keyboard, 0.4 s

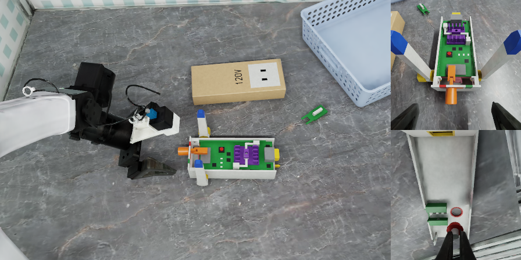R 456 656 135, 0 100 1, 87 0 -48, 8. L -109 648 308, 77 63 -3, -5 1 -100, 89. Camera 713, -8 88 47, 100 9 0

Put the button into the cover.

R> a1 f4 i1 x6
